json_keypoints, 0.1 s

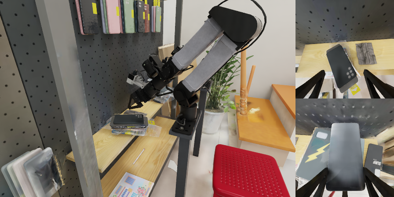R 251 -237 135, 65 4 -76, 6 -100 0, 81. L 244 226 144, 72 1 -70, -4 -100 -6, 92. Camera -101 809 448, 40 -83 -39, -90 -43 -1
{"right": {"points": [173.4, -241.9, 226.5, 248.3, -186.2, 135.7, 254.5, -287.1, 135.2]}, "left": {"points": [158.2, 224.6, 227.3, 242.1, 170.5, 140.4, 246.3, 281.8, 146.8]}}

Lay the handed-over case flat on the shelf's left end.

{"right": {"points": [185.1, -222.3, 238.1, 244.7, -154.5, 147.1, 274.1, -239.6, 147.5]}, "left": {"points": [169.5, 223.5, 247.1, 233.7, 145.3, 161.7, 271.6, 250.4, 167.2]}}
